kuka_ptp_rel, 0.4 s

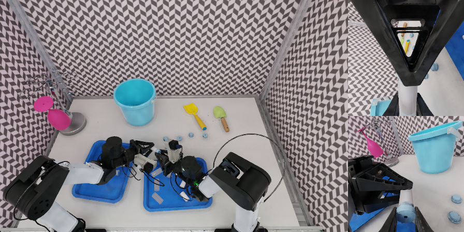R joints 45 103 26 71 -3 15, 298 10 123, 66 74 -12, 70 -67 -26, 24. L joints -28 92 31 42 25 90, 332 46 120, 55 -78 -31, -31 15 -94, 22. Camera -124 -63 881, 64 1 -77, 0 -100 -1

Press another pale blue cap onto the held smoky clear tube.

R: PTP_REL {A1 -0.26, A2 -0.06, A3 0.04, A4 -0.11, A5 -0.40, A6 -0.08}
R: GRIP(18.8)
L: PTP_REL {A1 -0.85, A2 -0.13, A3 -0.02, A4 -0.12, A5 -0.15, A6 -1.71}
L: GRIP(17.4)
